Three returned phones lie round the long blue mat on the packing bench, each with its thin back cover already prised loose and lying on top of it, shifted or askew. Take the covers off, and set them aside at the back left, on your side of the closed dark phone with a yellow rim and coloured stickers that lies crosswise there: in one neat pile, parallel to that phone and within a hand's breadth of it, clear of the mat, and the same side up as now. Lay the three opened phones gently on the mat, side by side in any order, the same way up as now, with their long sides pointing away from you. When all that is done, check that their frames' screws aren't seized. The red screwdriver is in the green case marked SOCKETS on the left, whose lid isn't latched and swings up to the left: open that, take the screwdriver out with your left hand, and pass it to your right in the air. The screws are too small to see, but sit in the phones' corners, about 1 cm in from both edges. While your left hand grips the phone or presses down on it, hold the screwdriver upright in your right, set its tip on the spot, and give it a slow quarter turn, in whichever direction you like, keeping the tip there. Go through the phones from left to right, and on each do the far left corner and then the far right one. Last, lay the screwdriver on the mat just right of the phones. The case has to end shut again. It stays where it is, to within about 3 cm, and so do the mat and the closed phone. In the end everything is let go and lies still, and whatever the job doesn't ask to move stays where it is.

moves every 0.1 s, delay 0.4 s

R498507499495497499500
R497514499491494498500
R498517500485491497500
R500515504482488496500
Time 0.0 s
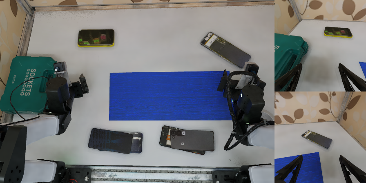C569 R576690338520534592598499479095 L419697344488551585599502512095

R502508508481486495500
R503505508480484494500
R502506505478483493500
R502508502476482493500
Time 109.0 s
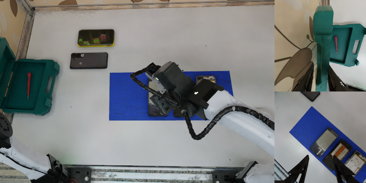C569 R504681317468587537576500565061 L360663342470593520594532492034

R492478503505498507493 L535469503511500502500
R492478503505498507493 L545478503511501501500
R492480503505499506493 L547498502507501497500
R494486503504499504493 L541511503505500495500
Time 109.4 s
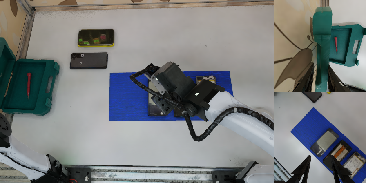C569 R504680317467587538575499567051 L360662342471593521595531492033

R495493503502500502493 L525518505503499495500
R497496503 L515520505501498495500
R498497502 L507511505503498496500
L504506507503499497500
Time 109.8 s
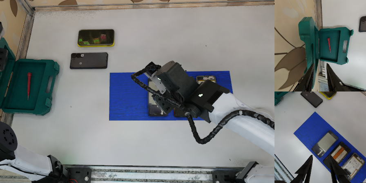C569 R503676317463584540574500568041 L373660340472593525594531490033

L503503507503500498500
R500502500 L504500507503500498500
R500502500 L504499506503500498500
R501502500 L504500506503500498500
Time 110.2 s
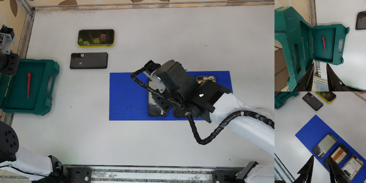C569 R502674317462583542574500568036 L377667339474594521596528491033

R501502500 L504500506503501498500
R501503500 L504499506503501498500
R501503500 L503499505503501498500
R501502500 L503499504
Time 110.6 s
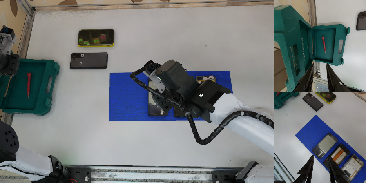C569 R502674317462583542573500568036 L377667339474594521596528492033

R501502500 L502499503
R501502500 L502499501
R501502500
R501502500
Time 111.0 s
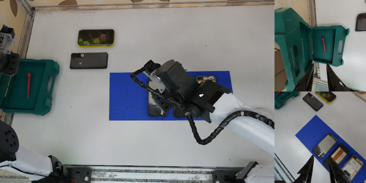C569 R502674317462582542573500568036 L377667340475594522596527492033

R501502500
R500502500
hold
hold
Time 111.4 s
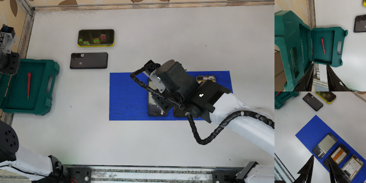C569 R502674317462583542573500568036 L378668341476594523596526492033

hold
hold
L500502504502499501500
L501505508504499502500
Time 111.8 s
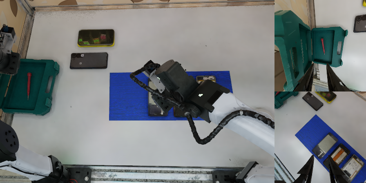C569 R501675317462583541573500568036 L378668341477594523596526492033

L504523498497495502500
L506537487491491502500
L502548485482487501500
L495554488477484500500
L488553495476483500500
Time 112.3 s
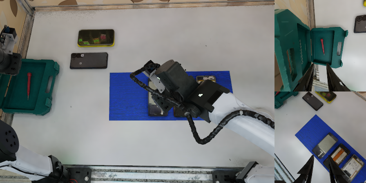C569 R501675317462583541574500568036 L378670341477594523596526492033

L485545497478484501500
L485530499484487502500
L485522499488490503500
L488515496491493502500
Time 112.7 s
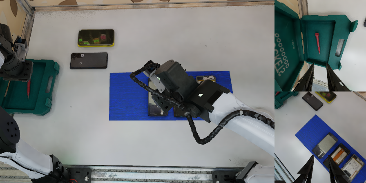C569 R501675317462583541574500568036 L380686338477597505597524498033

L491511494492496502500
L492505493494497501500
L493501494495498502500
L493500495496498502500
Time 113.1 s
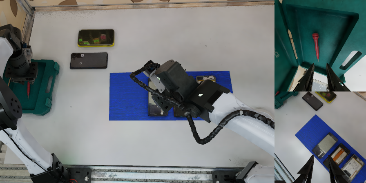C569 R502675317462583541574500568036 L377698340477597488597524506033

L494500495496499501500
L494500495496499501500
L494500495496499501500
L495500495496499501500
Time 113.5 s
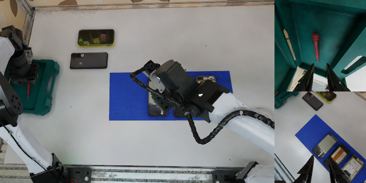C569 R502675317462583541574500568036 L376700340477596485597524507033

L498501495497500501500
L499500497
hold
hold
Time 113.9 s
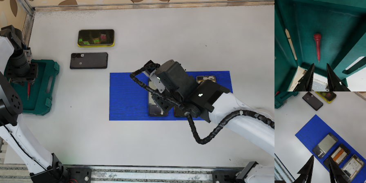C569 R502675317462583541574500568036 L375700340476596483596525508033

hold
hold
hold
L498505502502500500500
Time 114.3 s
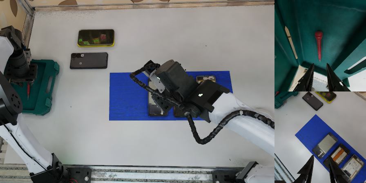C569 R502675317462583541574500568036 L375700339475595481596526507033

L494509503503500501500
L493515499502500500500
L493521494
L495522493
L497520496
L498515498500501500500
L499513498
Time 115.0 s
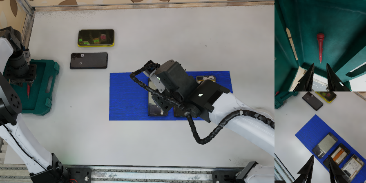C569 R502675317462583541574500568036 L373702339475595483596527509033

L499510497
L499508497
L499506498
L500506498
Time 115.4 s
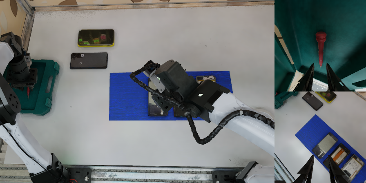C569 R502675317462583541574500568036 L372706337475595482596526509033

L500506498
L500506498
L500505498
L500503498
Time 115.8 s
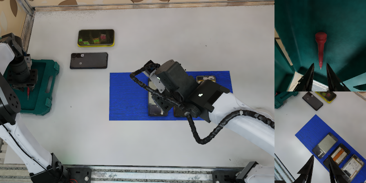C569 R502675317462583541574500568036 L372707337475595482596527509033

L500502499
L500502499
L500502499
L500502499
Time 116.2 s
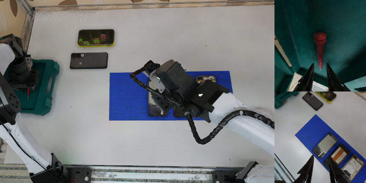C569 R502675317462583541574500568036 L372708337475595482596526508033

L500502499
L500502499
L500502499
L500502499
L500502499
L500502499499500499495
L500502499499500499495
L500502499499500499490
L500501499499500500490
L501501499499500500490
L501500499500500500490
